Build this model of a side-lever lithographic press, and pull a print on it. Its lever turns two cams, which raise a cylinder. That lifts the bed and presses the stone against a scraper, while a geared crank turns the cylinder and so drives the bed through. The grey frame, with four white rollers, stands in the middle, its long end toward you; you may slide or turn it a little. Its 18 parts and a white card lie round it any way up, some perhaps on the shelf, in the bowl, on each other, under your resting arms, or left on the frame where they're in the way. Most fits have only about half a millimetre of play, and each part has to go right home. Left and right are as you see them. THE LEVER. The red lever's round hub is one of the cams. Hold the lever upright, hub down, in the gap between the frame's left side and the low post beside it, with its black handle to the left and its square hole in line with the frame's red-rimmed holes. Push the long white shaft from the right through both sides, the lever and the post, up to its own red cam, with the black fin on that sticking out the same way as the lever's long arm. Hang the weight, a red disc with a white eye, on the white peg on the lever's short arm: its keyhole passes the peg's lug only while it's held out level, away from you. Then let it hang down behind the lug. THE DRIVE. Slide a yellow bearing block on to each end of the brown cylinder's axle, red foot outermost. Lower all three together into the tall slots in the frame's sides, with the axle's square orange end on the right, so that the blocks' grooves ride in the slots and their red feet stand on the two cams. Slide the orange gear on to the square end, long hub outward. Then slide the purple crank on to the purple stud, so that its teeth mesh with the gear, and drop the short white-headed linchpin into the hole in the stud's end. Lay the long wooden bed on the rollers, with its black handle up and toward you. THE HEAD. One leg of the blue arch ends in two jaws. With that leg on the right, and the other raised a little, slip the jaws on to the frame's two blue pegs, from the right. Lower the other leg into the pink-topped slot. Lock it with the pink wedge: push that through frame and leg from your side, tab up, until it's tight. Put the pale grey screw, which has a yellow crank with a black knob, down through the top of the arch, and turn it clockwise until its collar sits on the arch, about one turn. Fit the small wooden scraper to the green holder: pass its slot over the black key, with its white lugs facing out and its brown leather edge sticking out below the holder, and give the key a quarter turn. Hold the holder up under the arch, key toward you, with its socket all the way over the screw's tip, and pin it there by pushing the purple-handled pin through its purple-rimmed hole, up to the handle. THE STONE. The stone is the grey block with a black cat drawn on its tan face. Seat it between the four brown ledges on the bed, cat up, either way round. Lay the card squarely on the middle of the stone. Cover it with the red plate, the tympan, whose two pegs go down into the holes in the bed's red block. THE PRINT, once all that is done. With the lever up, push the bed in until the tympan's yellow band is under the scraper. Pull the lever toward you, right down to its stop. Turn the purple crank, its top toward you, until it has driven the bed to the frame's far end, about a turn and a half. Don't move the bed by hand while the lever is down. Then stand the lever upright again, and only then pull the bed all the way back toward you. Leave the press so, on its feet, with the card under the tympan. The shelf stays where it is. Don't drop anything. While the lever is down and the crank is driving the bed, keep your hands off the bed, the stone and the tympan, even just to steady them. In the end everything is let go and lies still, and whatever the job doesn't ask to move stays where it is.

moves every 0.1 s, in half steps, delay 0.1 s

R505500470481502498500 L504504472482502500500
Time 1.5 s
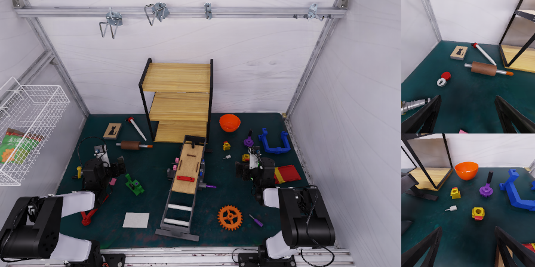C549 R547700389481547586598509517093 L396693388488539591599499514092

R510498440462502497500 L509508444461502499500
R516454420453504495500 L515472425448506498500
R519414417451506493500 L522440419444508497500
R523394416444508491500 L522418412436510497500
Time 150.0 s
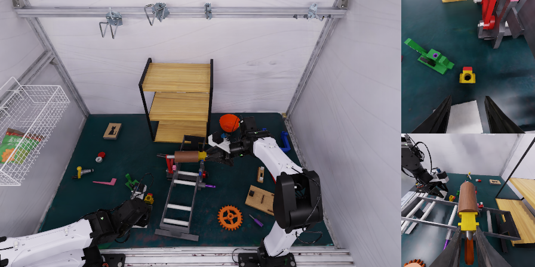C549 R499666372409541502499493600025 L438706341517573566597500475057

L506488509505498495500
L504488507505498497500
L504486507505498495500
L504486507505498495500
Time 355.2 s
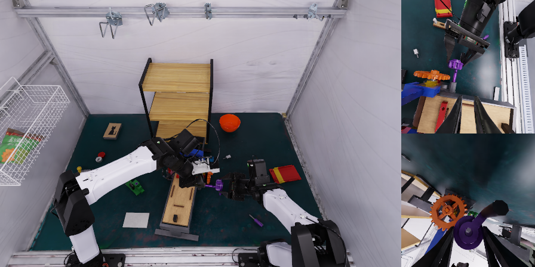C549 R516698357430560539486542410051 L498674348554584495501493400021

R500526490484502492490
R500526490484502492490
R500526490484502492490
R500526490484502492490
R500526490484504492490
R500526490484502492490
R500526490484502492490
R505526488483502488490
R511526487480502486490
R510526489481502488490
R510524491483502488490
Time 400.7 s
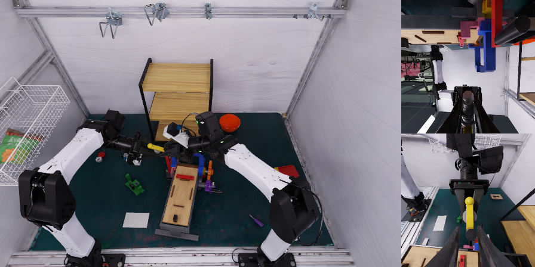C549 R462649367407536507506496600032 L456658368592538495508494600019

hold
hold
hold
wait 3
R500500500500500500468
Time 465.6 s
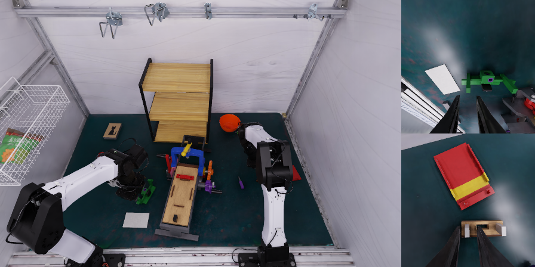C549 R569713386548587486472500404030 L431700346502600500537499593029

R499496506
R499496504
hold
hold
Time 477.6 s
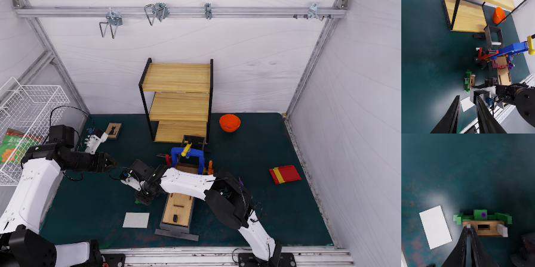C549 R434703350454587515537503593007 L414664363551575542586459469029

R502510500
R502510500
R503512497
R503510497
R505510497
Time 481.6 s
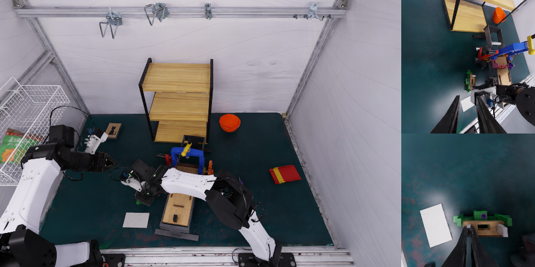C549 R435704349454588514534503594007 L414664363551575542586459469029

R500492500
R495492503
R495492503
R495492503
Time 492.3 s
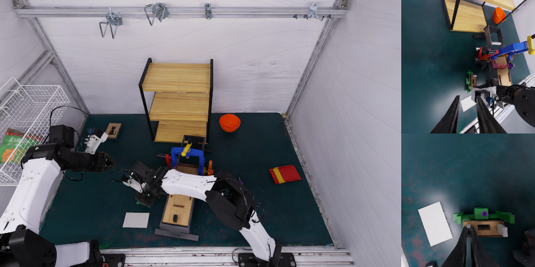C549 R436705349456589515538504592008 L414664363551575542586459469029

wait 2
R497504503
R495508503
R495514503
R495518503
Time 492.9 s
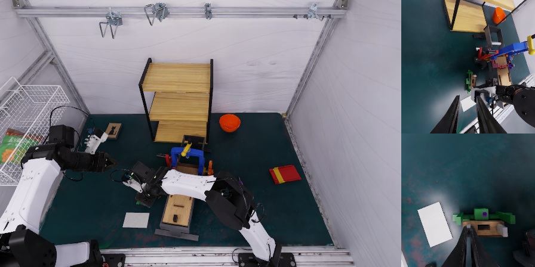C549 R436706349456588515538504592008 L414664363551575542586459469029

R497518503
R497518503
R499518502
R500520500
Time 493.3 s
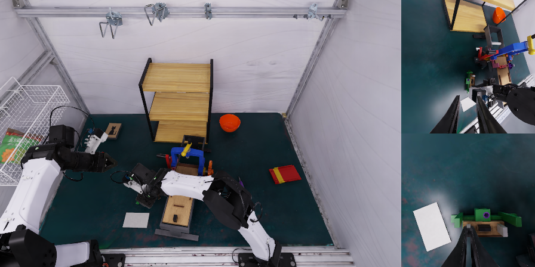C549 R436709349456588515538504592008 L414664363551575542586459469029

R500516500
R500510500
R499504502
hold
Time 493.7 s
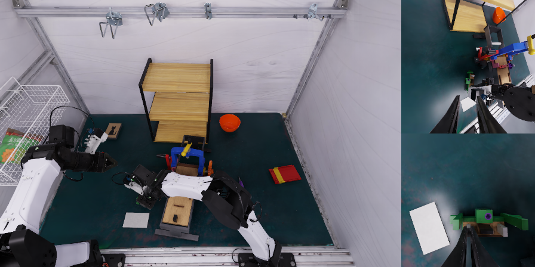C549 R436710349456588515538503592008 L414664363551575542586459469029

hold
hold
R498502500500500500514
R498502500500500498509
R500502500500500498506
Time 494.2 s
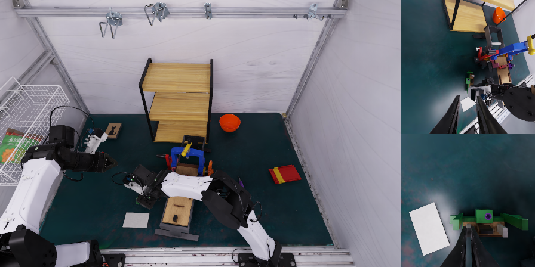C549 R436711349456588515538503592018 L414664363551575542586459469029

hold
R498494500
R499492502
R498492500
R498492500
R498494500
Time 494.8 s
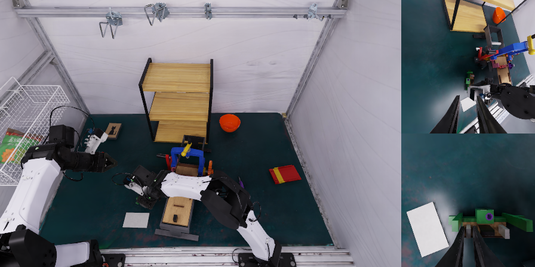C549 R436711349456589515538503592016 L414664363551575542586459469029

R500496500
hold
hold
hold
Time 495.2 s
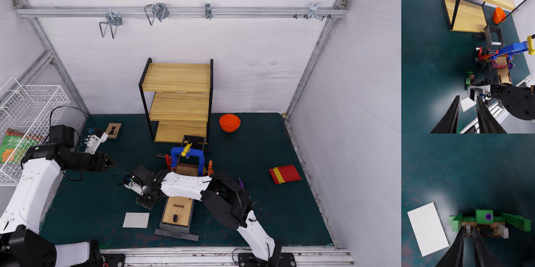C549 R436711349457589515538503592016 L414664363551575542586459469029

hold
R504494499
R508490498500500498500
R515476494
R521462493
R523440494
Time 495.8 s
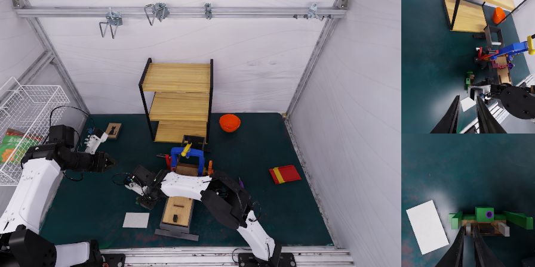C549 R438711348459590513539504592016 L414664363551575542586459469029

R526422496500502502500
R533404500503506503500
R536398504503508503500
R551388506507514503518
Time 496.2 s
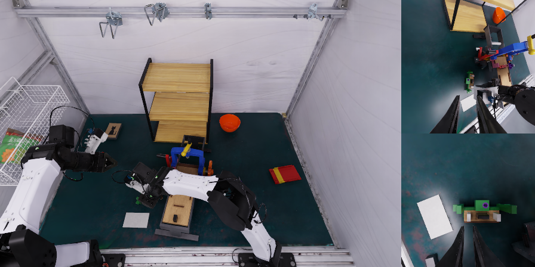C549 R441702347460590514539503592016 L414664363551575542586459469029

R563382514507520503518
R598382522511532504510 L500500498498496499500
R625384526514540505500 L498502499496494499500
R652410526515546503500 L505516497478476495509
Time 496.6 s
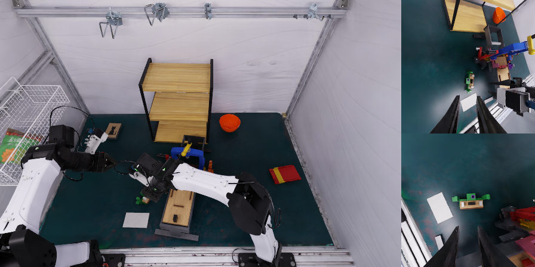C549 R451685349459588524549499587033 L414664363551575542586459470029

R666438522515548501500 L513532495459462491509
R667472520514550497500 L524556490440442490505
R667488520512550497500 L532574488426428491500
R668496522514550497500 L536586487421414496500
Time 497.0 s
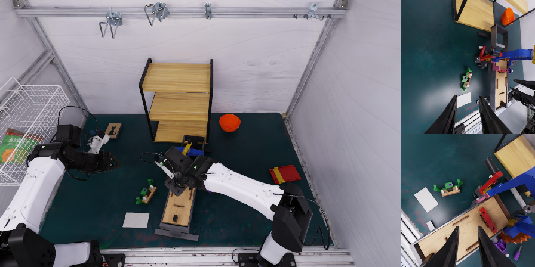C549 R480676352468586540570493571033 L420671362545583532587451503037

R672498523516550498500 L536590485420406502500
R672504523516550498500 L536592485424400510500
R668508522518548500500 L532592488432396518500
R660518526520546499500 L535594490441394526500
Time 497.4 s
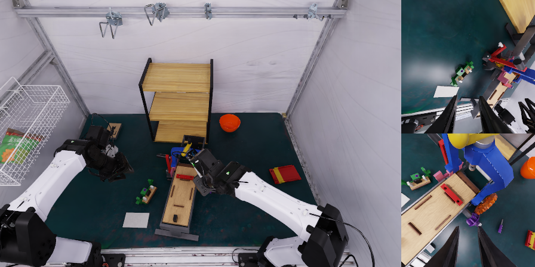C549 R508677355481583553585487551033 L428684359532594515577466554037

R653528529523546501500 L537594489450392532500
R640548535525542500500 L535588490463402535500
R628564535525538500500 L530580489474412537500
R596582531523528501500 L521564493483432533500
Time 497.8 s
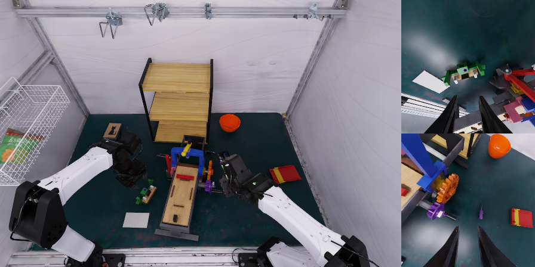C549 R530686357495580560594484529033 L437695357516599505555487583037

R568588527520520499500 L515552494490450527500
R536574522516510500500 L503540497494470520500
R519558518515504501500 L495534497497486513500
R509538520511502502500 L491526496496494511500
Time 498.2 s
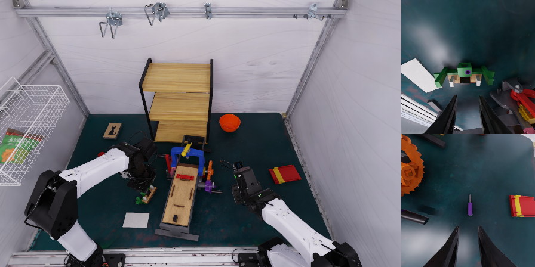C549 R539702358502579561596482520033 L440701356507600504540493591037

R509532519506502501500 L488522493494496510500
R506518515 L487518491494498510500
R503508512 L487516491494498510500
R501504506 L487516489494498510500
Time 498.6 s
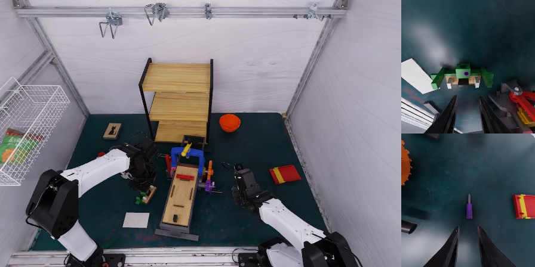C549 R540705359503579562596481519033 L440702357507600504539493592037

R503504503 L487516489494498510500
R504506501 L489516488494500510500
R504508499 L492510492496500507500
R504506499 L494504493
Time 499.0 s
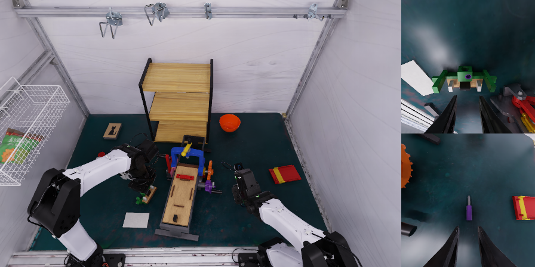C549 R540705360503578563596481519033 L439704356504600503539496592037

L497500495
L499500494
hold
hold
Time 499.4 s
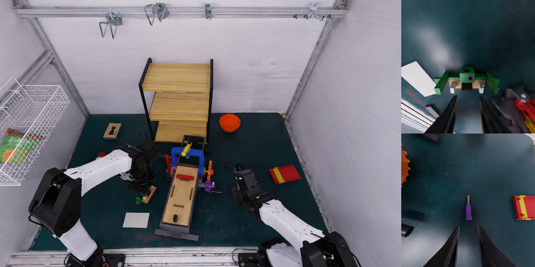C549 R541706360503578563596481519033 L439704356503600502539497592037

hold
hold
hold
R497506515504500499500 L501510504
R497514531506500501500 L504522507501500498500
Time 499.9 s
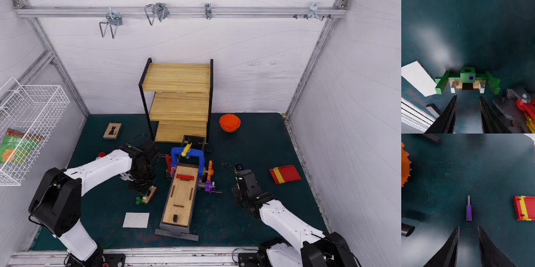C549 R540706360502577564596481519033 L439704355502600502539498592037

R499526537 L501532504500500500500
R501532537 L501536504
R501534529500498500500 L504522507
R502536524498498499500 L504514509
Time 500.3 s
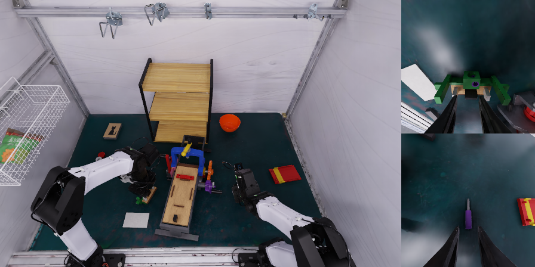C549 R541711364503577563596481518033 L438708354501600500539500592037

R500524516 L504514509
R498512509 L504514509
R497504505 L504514509
R499504502 L504514509
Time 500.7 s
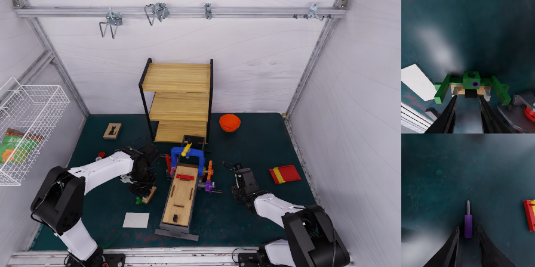C549 R541714366503577563596480519033 L438708354501600500539500592037

R499504502 L504514509
R500506500 L504514509
R500506500 L504514509
R500504500 L504514509
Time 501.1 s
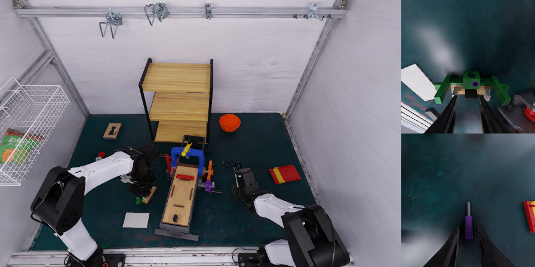C549 R541714366503578563596480519033 L438708354501600500539500592038

L504514509
L504514509
L504514509
L504514509
L504514509
R500500500500500500466 L504504507502500500491
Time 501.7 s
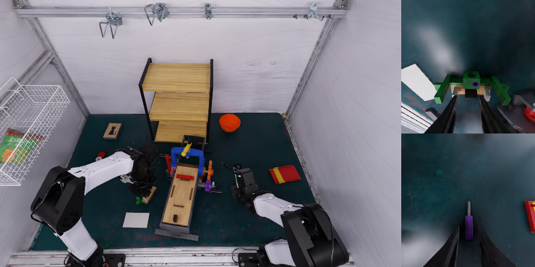C549 R541714366503578563596480519033 L438708354501600500539500592038

R500502502500500500466 L504494507502500500491
R500502502500500500487 L505494511504500499494
R498502500500500500488 L507494513506500499500
R500502498498500500488 L508500515506500499500
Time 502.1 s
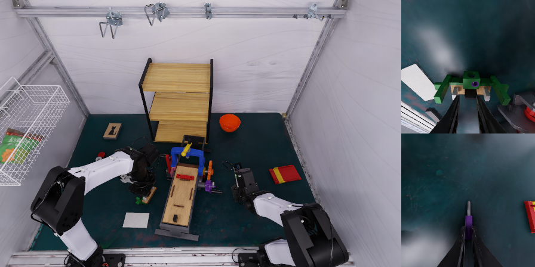C549 R541714367503578563596480519013 L438708354501600500539500592029

R500502498 L508506515505500497500
L507510513
L504514509503500497500
L504512507
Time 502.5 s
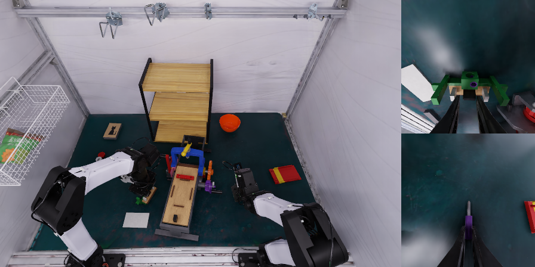C549 R541714367503578563596480519013 L438709354501600500539499592029

L504508509
L504502509
L504502509
L504502509
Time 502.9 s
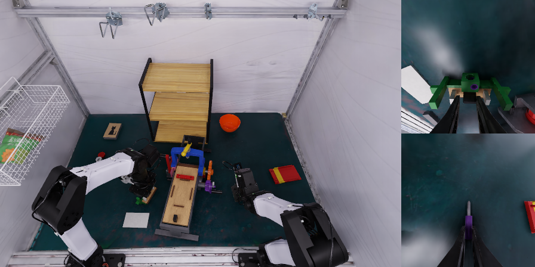C549 R541714367503578563596480519013 L438710354501600500539499592029

L504502509
L504502507
L503500505
hold
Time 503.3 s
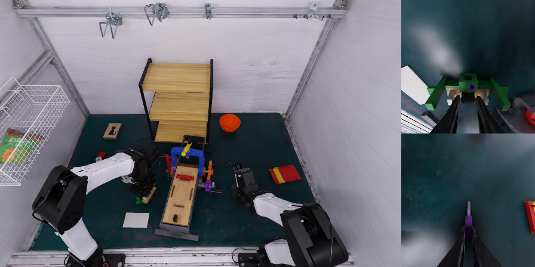C549 R541714367503578563596480519013 L439710355502600501539498592029

hold
hold
R501492494496500499490 L500500500500500500471
R504482489493500497490 L500500500500500500471
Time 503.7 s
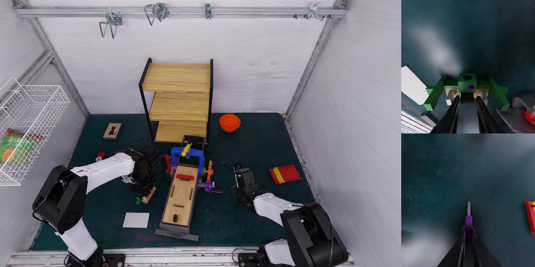C549 R541714367503578562596480519013 L439710355502600502539498592021

R501468496498500499490 L500500500500500500480
R499454502504500501490 L500500500500500500480
R496456511509500502490 L500500500500500500480
R495466514509500504490
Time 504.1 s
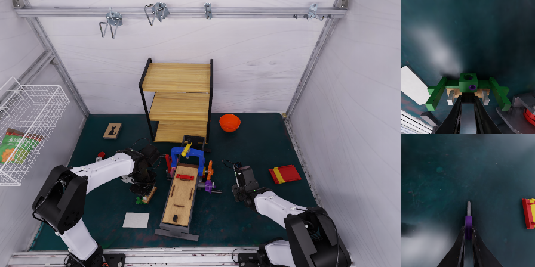C549 R542711365504580559596480520013 L439710355502600502539498592021

R496476511509500502490
R496480509509500502490
R497478513511500504490
R497476513511500504490
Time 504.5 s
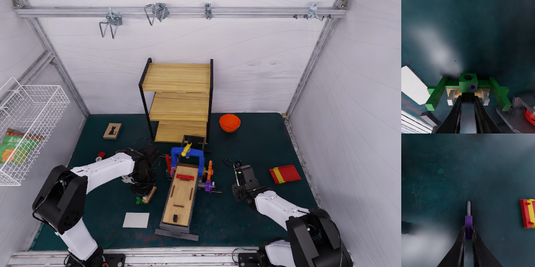C549 R542711365504581559596480521013 L439710355502600502539498592021

R497478513511500504490
R496484511509500502490
R498490511
R497494507
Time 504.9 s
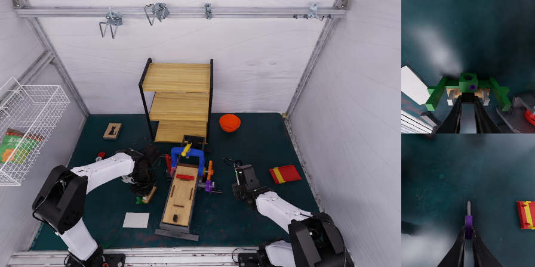C549 R541709366503579562596481520013 L439710355502600502539498592021

R499496506
R499498504
hold
hold
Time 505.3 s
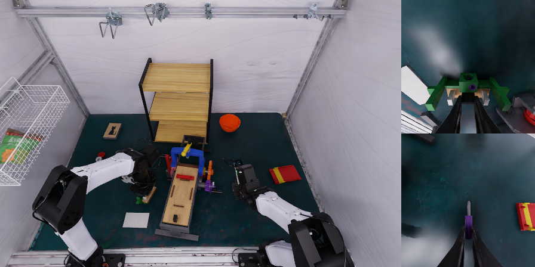C549 R541708367503578563596481520013 L439710355502600502539498592021

hold
hold
L500504502500526500490
L499506502500552500490
L499506502500576500490
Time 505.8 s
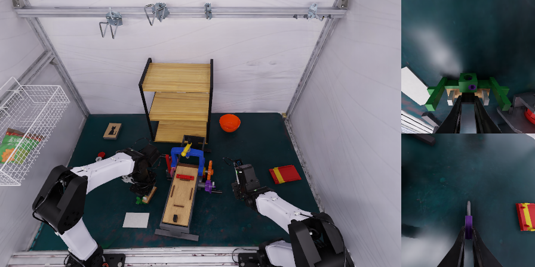C549 R541708367503578563596481520013 L439710355502600501546498589021

L500506500500590500490
L500506500500594502490
L500506500500596502490
L500506502500596502490
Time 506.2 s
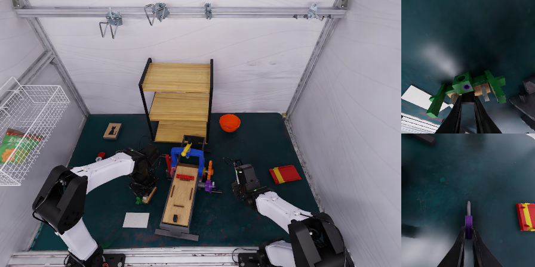C549 R541708367503578563596481520013 L439710356502600501579498562021

L499506502500596502490
L499506502500598502490
L500506502500598502490
L500506502500598502490
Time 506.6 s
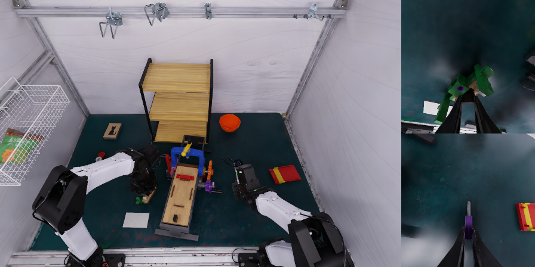C549 R541708367503578563596481520013 L439710356502600501598497521021

L500506502500596502490
L499506502500592502490
L500506502500588502490
L500508502500568502490
